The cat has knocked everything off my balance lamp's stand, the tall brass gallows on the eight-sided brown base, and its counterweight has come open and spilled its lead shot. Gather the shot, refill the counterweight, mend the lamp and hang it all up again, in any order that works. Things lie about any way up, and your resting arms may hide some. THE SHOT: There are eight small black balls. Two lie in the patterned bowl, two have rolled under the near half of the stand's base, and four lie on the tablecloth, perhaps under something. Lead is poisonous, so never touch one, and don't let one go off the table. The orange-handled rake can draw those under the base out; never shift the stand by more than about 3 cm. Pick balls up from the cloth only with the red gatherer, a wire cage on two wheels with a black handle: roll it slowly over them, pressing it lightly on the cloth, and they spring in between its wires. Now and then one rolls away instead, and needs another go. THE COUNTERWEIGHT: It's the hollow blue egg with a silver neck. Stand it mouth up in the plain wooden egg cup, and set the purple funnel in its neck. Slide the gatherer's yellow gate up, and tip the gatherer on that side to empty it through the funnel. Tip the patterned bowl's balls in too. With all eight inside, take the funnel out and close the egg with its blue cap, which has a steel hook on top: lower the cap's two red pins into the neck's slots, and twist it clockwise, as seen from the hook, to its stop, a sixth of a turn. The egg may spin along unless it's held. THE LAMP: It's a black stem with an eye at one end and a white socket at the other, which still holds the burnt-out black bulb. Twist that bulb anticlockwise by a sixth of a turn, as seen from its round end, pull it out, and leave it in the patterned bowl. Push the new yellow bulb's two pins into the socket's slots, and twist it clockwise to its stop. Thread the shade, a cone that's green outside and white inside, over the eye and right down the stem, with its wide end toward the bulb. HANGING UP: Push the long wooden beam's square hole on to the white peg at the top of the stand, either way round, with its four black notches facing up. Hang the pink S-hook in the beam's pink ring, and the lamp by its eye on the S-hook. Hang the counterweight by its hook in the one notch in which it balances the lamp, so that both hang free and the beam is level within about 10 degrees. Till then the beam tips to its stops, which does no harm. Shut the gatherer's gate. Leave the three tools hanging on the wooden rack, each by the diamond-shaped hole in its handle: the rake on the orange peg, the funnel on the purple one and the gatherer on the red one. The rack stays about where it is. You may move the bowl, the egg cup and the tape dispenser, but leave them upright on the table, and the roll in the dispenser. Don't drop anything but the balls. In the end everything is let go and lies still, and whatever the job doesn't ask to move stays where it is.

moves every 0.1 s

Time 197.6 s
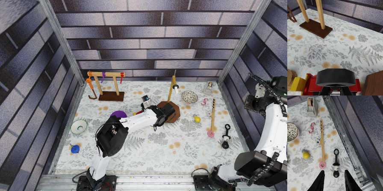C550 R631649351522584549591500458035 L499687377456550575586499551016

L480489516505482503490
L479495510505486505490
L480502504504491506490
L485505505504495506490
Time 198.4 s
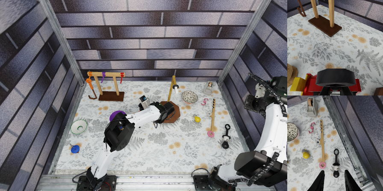C550 R631649351522584549591500458035 L495693379446551567578500563016

L492489508505499505490
L492489508505499505490
L493490507504499505490
L496492505503500504490
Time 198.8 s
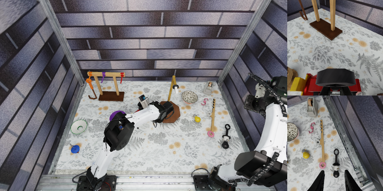C550 R631649351522584549591500458035 L493691380444547568577499564016

L499494503502500503490
L501497501
L501498501
L501498500
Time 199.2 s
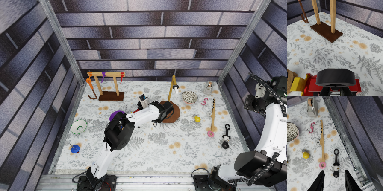C550 R631649351522584549591500458035 L493690381443545569577500564016

L502498500
L501498500
hold
hold
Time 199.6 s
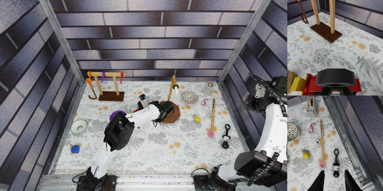C550 R631649351522584549591500458035 L493690381443545569577500564016

hold
hold
hold
hold
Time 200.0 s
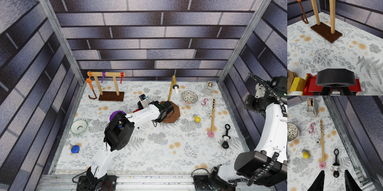C550 R631649351522584549591500458035 L493690381443545569577500564016

hold
hold
hold
hold
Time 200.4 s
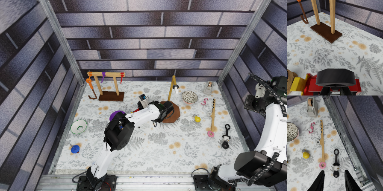C550 R631649351522584549591500458035 L493690381443545569577500564016

hold
hold
hold
hold
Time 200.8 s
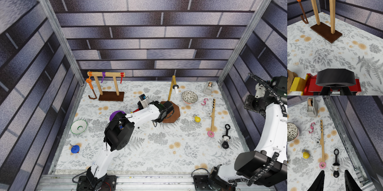C550 R631649351522584549591500458035 L493690381443545569577500564016

hold
hold
hold
hold
hold
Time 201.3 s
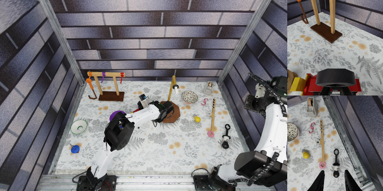C550 R631649351522584549591500458035 L493690381443545569577500564016

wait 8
L500508500
L500515502
L499518501
L499518501
L499516501
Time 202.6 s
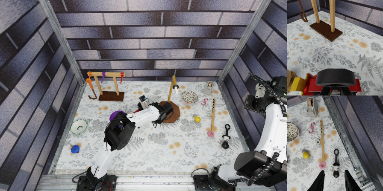C550 R631649351522584549591500458035 L493693381443545569577500563016

L500514502
L499513501
L499514501
L499515501
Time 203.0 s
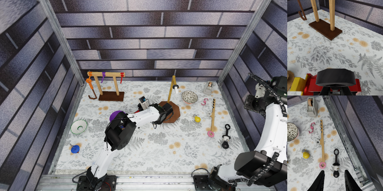C550 R631649351522584549591500458035 L493695381444545569577500563016

L499515501
L498516500
L498516500
L498513500
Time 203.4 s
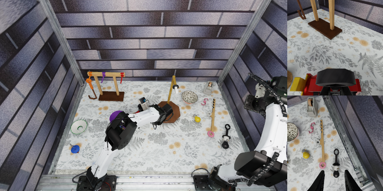C550 R631649351522584549591500458035 L493697381444544570578500563016

L498513499
L498513499
L498513499
L497512502
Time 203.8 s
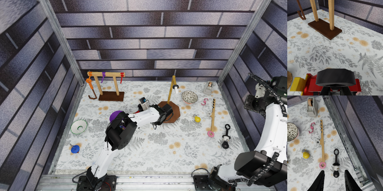C550 R631649351522584549591500458035 L493697382444544570578500563016

L495511504
L494511506
L492512507
L492512508
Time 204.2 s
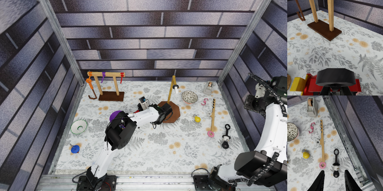C550 R631649351522584549591500458035 L493697383443543570578500563016

L491512508
L490512507498499498490
L489512506497499498490
L492512503497499498490
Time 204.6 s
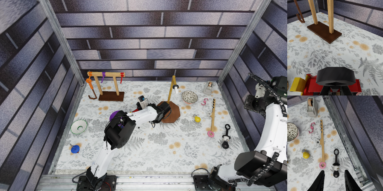C550 R631649351522584549591500458035 L491697386443541571578500563016

L494512501496499497490
L496512499496500497490
L497512498496500497490
L497512497496500497490
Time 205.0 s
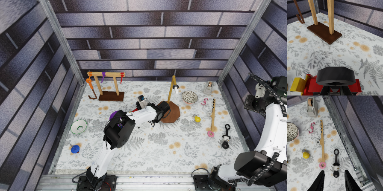C550 R631649351522584549591500458035 L490697386443541571578500563016

L498512497496500497490
L498512497496500497490
L497512497496499497490
L497504497496499497490
L497496497495499498490
L497488497496500498490
L498480497496500497490
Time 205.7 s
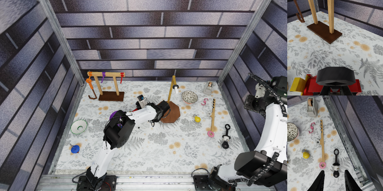C550 R631649351522584549591500458035 L490697386443543570577500563016

L501473496497502499490
L504465495497504499490
L513458485500509499490
L523452475502514498490
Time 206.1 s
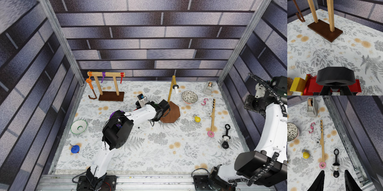C550 R631649351522584549591500458035 L490694384445547569580505560016

L529452460505518497490
L533457449505520497490
L525472451505519496490
L516483458505517496490
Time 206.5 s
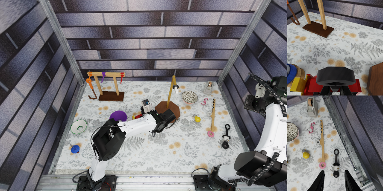C550 R631649351522584549591500458035 L498687367461548579591505542016

L503494472505512496490
L498499484506509495490
L497500495506505495490
L497499499506503495490
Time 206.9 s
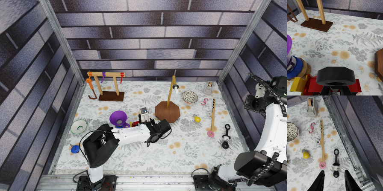C550 R631649351522584549591500458035 L495693360467548581594507534016

L503491504506501494490
L505485504506501494490
L507481504506500494490
L505481504505500495490
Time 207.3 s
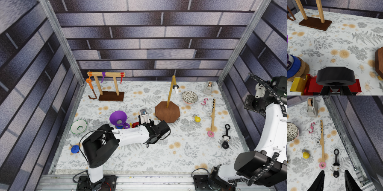C550 R631649351522584549591500458035 L495695360468548582594506533016

L504482503505500495490
L504482503505500495490
L504483503505500496490
L503487503504500497490
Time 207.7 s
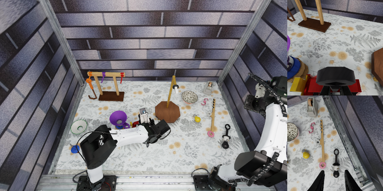C550 R631649351522584549591500458035 L495692360470547583594502533016

L502492502
L502495502
L501495502
L501496502
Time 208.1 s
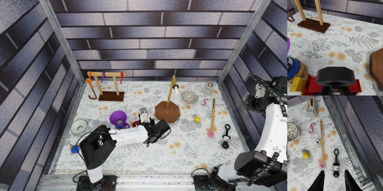C550 R631649351522584549591500458035 L496691360471546584594501533016

L500497501
L500498501
hold
hold
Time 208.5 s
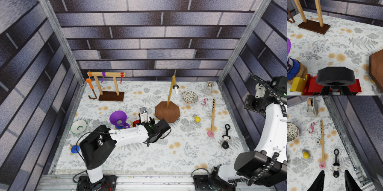C550 R631649351522584549591500458035 L496690361470545584594500533016

hold
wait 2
L496506501501500501490
L493512502503499501490
L491517500502499502490
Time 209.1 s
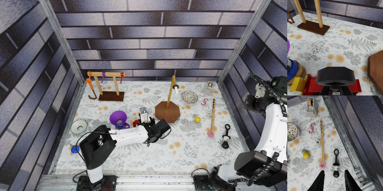C550 R631649351522584549591500458035 L496690361471544585594499533016

L489522498500499504490
L491520499499500503490
L492520499499500503490
L493520498499500503490
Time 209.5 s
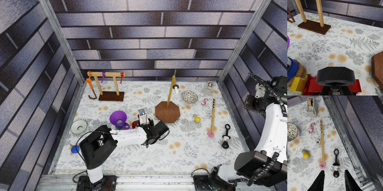C550 R631649351522584549591500458035 L494693361470542586594498534016

L494519497498500503490
L496519497499499502490
L497520496499499501490
L497523495
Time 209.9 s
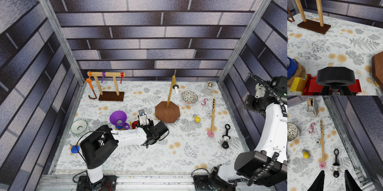C550 R631649351522584549591500458035 L494694361470542586594497534016

L497524494498500502490
L496521494498500502490
L496519495498500502490
L496517495497500502490
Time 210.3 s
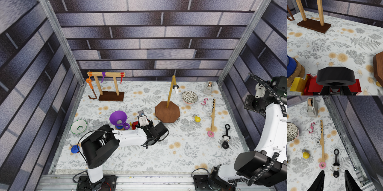C550 R631649351522584549591500458035 L494696361470541586594497534016

L497517495497500502490
L496517498497500503490
L494517501496501503490
L494516504496501503490
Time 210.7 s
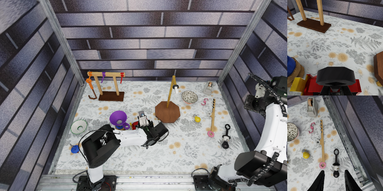C550 R631649351522584549591500458035 L494697361470541586594498534016

L495514505496501502490
L494514506496501502490
L495514506496501502490
L496514505495502502490
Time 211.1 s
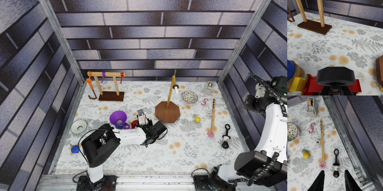C550 R631649351522584549591500458035 L493696364469540586594498535016

L497514506495502502490
L497515505495502501490
L497515505495502501490
L498515502495503501490
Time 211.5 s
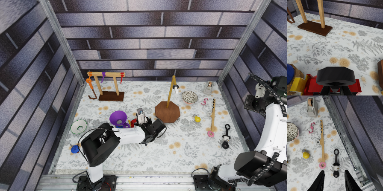C550 R631649351522584549591500458035 L492696366468540586593498535016

L499515500495503501490
L500515499495503501490
L501514499495502500490
L500514499495502500490
